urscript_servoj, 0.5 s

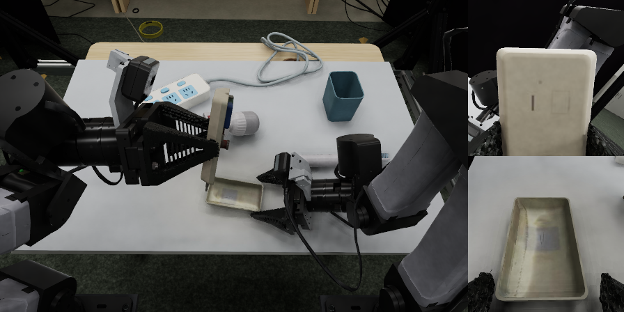R joints 12 102 11 46 -60 -40, 209 -57 18, 17 91 -37, 98 -18 0, 75. L joints -20 55 18 46 70 -40, 160 22 259, 0 -100 6, -86 3 51, 56. Camera -70 -5 567, 56 0 -83, 0 -100 1
servoj([0.2081, 1.7828, 0.1975, 0.8097, -1.0497, -0.7035]) # right
rq_move(51) # right
servoj([-0.3446, 0.9517, 0.3103, 0.8097, 1.2160, -0.6907]) # left
rq_move(102) # left

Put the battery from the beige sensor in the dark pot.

servoj([0.0534, 1.1373, 0.3336, -0.1257, -1.3192, -0.7208]) # right
rq_move(48) # right
rq_move(213) # left
